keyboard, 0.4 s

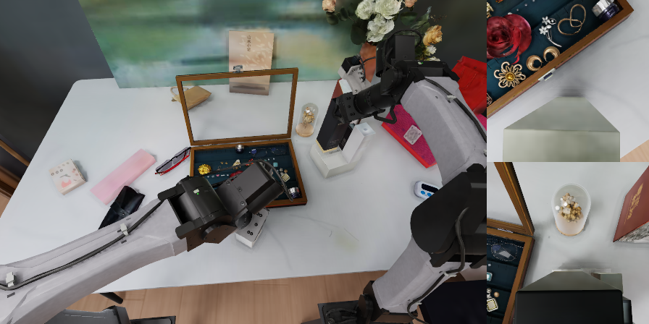R 261 466 495, -18 81 55, 95 0 31, 44. L 0 515 227, 21 88 43, 86 4 -51, 47. Camera 696, -2 82 58, 100 2 0

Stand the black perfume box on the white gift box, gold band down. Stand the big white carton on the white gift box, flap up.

R> r1 x18 L> x20
